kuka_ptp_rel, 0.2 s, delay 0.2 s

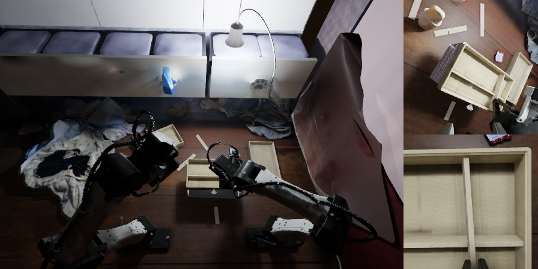R joints 53 72 58 -62 20 52, 194 -88 148, 41 -2 -91, -3 -100 1, 6. L joints -44 61 94 -88 -10 -77, 166 133 338, 52 -26 -81, 44 -74 52, 32. Camera -132 49 943, 56 -2 -83, -1 -100 2

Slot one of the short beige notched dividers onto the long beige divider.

R: PTP_REL {A1 0.00, A2 -0.02, A3 -0.01, A4 0.05, A5 -0.10, A6 -0.03}
R: GRIP(5.2)
L: GRIP(32.6)
